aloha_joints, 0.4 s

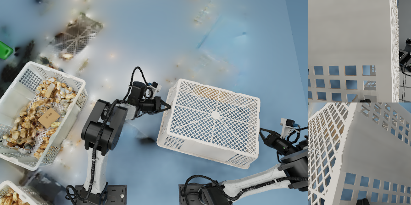R joints -69 140 87 -55 -60 -57, 269 -502 171, 75 46 -48, -1 -71 -70, 0. L joints -20 131 64 21 58 -41, 380 -77 187, 6 -92 -38, -10 -39 92, 0. Camera 67 4 1059, 36 -1 -93, -1 -100 1
[-0.344, 2.287, 1.112, 0.362, 1.013, -0.708, 0.00, -1.201, 2.439, 1.517, -0.960, -1.046, -1.001, 0.00]

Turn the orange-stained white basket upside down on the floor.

[-0.434, 2.384, 1.187, 0.487, 1.081, -0.704, 0.00, -1.187, 2.576, 1.547, -1.078, -1.165, -1.019, 0.00]
